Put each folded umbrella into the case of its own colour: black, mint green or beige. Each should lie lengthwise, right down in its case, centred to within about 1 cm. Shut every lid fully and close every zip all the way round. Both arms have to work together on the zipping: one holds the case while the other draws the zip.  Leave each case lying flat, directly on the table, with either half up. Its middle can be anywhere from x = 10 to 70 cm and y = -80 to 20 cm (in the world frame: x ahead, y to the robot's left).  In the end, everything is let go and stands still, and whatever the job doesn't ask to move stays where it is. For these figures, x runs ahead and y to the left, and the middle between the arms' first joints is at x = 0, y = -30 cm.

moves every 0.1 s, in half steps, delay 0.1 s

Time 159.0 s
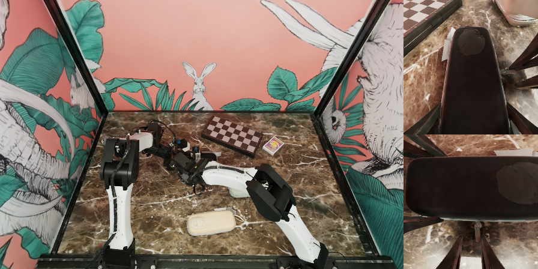C551 R492718376499584554600501500025 L481720389580560500500499400077

R507506504 L501494501499500499487
R506506500 L503494500
R504506498 L503496500
R503506497 L503496500
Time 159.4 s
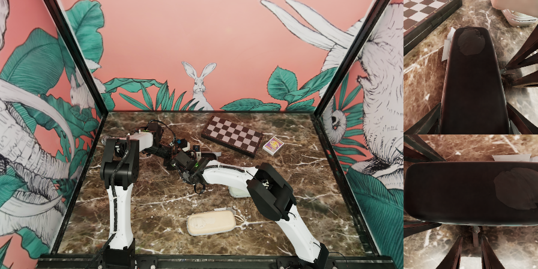C551 R493718377499584555600501501025 L481720389580560499500499400077

R503506497 L503496500
R503504497 L501496501
R503502497 L501496501
L501496501
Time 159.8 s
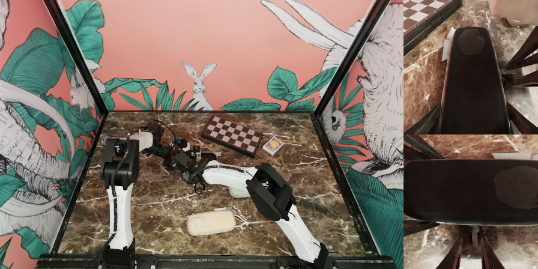C551 R493719377500584554600500501025 L481720389580560499500499400077

L501496501
L501496501
L501496501
L501496501
L501496501
L501496501
R503498500500500500493 L500498500
R507498498500498500493 L499500499500500500490
R506498500
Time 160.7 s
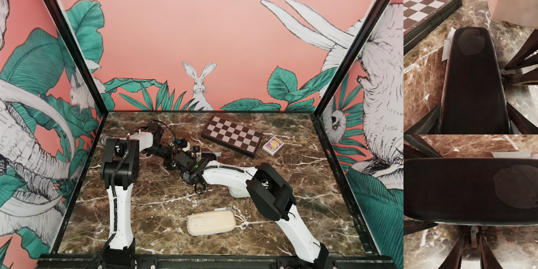C551 R494720376500584554600499501020 L481720389580560499500498400077

R501492501
R495484506503498503482
R495484506503498503482
R496484504503498503495
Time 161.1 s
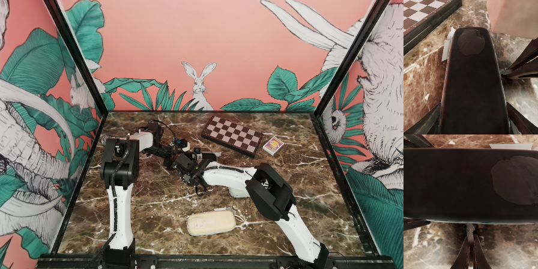C551 R495721376501585553600498501005 L481720389580560499500498400077

R496484504
R496484504
R496484504
R512484505503492503497
R527484506503486503497
R543484506502480504497
